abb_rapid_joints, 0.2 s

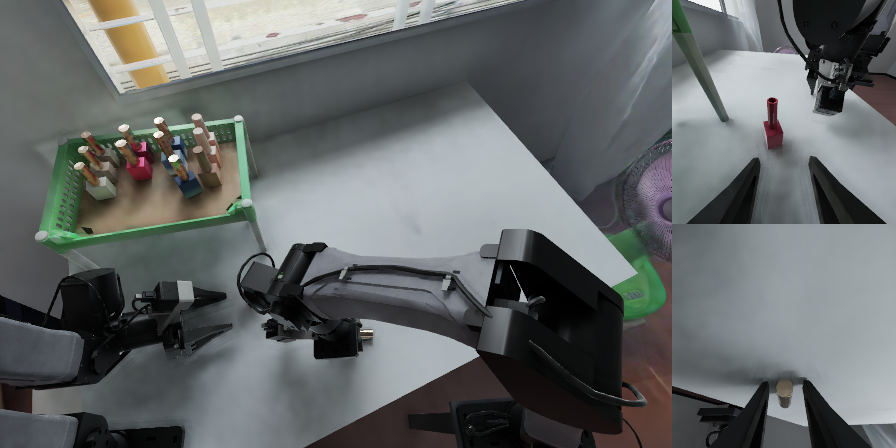R joints 63 117 78 -67 8 -24, 155 -49 15, -1 -29 -96, 100 -3 0, 37. L joints 3 95 8 35 71 47, 198 165 35, 24 -93 -27, -96 -27 7, 54. Camera 32 -2 622, 48 -6 -87, -7 -100 3
T_ROB_R: MoveAbsJ [62.8,116.5,78.4,-66.9,8.1,-24.3], vmax, fine, tool0;
T_ROB_R: g_MoveTo 37.2;
T_ROB_L: MoveAbsJ [2.8,94.9,7.9,34.9,70.8,46.5], vmax, fine, tool0;
T_ROB_L: g_MoveTo 53.5;

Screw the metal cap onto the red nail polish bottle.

T_ROB_R: g_MoveTo 38.2;
T_ROB_L: MoveAbsJ [-4.6,111.0,3.8,73.3,60.7,29.0], vmax, fine, tool0;
T_ROB_L: g_MoveTo 54.2;
